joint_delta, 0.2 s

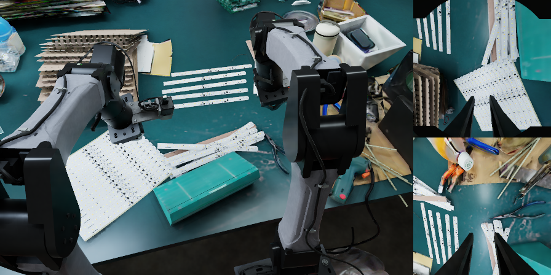R joints -8 108 91 -62 15 85, 388 -283 121, 15 -27 -95, -98 6 -17, 36. L joints -15 98 82 -56 8 72, 364 72 131, 25 -20 -95, -97 -5 -24, 28. Camera -108 7 717, 57 -13 -81, -23 -97 -1

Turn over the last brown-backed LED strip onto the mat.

R500500500500500500499 L499501498507496500501
